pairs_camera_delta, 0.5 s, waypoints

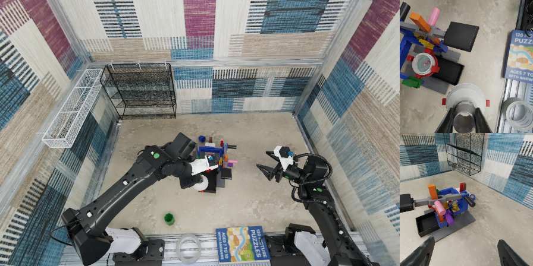R 263 110 786, -74 -36 56, 65 -60 46, 73. L -2 165 711, 51 41 75, 23 78 -58, 24. Camera 915, -2 -62 -79

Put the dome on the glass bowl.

R: position x=+0 y=+0 z=+0 rotation rx=-0.1 ry=+0.0 rz=+0.0 grip=-1 | L: position x=+25 y=-68 z=+45 rotation rx=-0.7 ry=-6.1 rz=-6.5 grip=-24
